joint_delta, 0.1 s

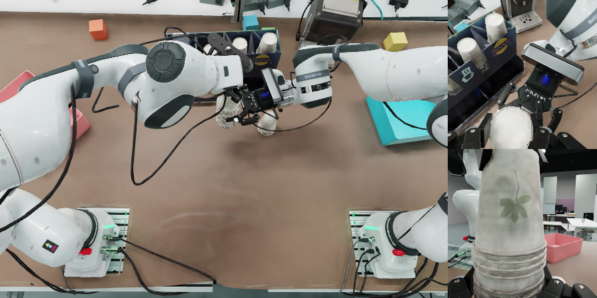R joints 22 31 17 -116 102 108 -149, 373 64 240, -29 96 0, 96 29 -1, 74. L joints -29 -12 -22 -132 1 152 -12, 383 47 361, 39 -36 -85, -68 -74 0, 51. Camera -34 79 1033, 32 -2 -95, 0 -100 2

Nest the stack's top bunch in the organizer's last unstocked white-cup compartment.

R501499498500500499500460 L494482508537481444516460
